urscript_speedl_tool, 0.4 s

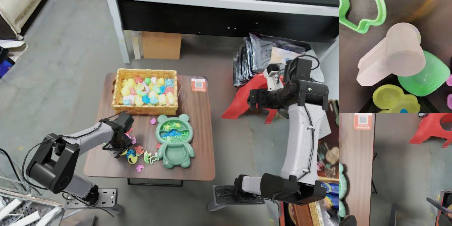R 353 619 410, -1 88 48, 100 1 1, 92. L -199 918 317, 1 100 0, 69 0 73, 47. Camera 933, 2 87 50, 100 -2 0

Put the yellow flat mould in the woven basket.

speedl(in_tool([0.000, 0.000, 0.000, 0.00, 0.00, 0.00]), a=5) # right
rq_move(0) # right
speedl(in_tool([0.000, 0.000, -0.020, -0.01, 0.00, 0.00]), a=5) # left
rq_move(134) # left
